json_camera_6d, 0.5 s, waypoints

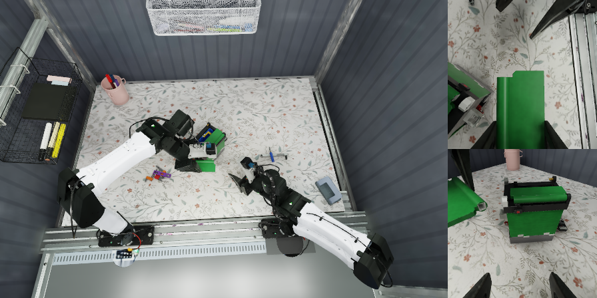R 48 78 898, -69 -40 60, 68 -65 34, 58. L -89 56 863, 49 46 74, -2 86 -52, 44. Camera 965, 0 -46 -89
{"right": {"position": [0.048, 0.078, 0.898], "rotation": [-0.256, -0.644, -0.721, 0.681, -0.649, 0.339], "gripper": 0.058}, "left": {"position": [-0.089, 0.056, 0.863], "rotation": [0.873, -0.237, -0.427, -0.019, 0.856, -0.516], "gripper": 0.044}}

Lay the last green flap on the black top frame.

{"right": {"position": [0.048, 0.078, 0.898], "rotation": [-0.258, -0.643, -0.721, 0.680, -0.651, 0.337], "gripper": 0.058}, "left": {"position": [-0.109, -0.012, 0.842], "rotation": [0.773, -0.597, -0.213, 0.417, 0.732, -0.539], "gripper": 0.034}}
